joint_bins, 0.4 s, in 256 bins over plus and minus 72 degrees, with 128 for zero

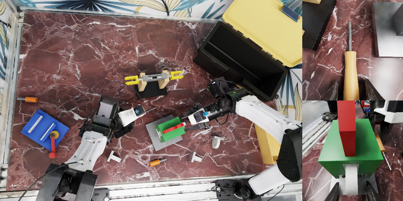R joints 18 110 64 -48 -62 -95, 251 -68 77, -32 83 -47, 94 34 -3, 40. L joints -18 93 35 -2 29 41, 284 126 14, 25 -60 -76, -92 -38 0, 43. Camera 153 197 857, 23 -18 -96, -4 -98 17

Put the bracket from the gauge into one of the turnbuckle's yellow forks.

128 128 128 128 127 128 0 128 125 129 123 128 128 119
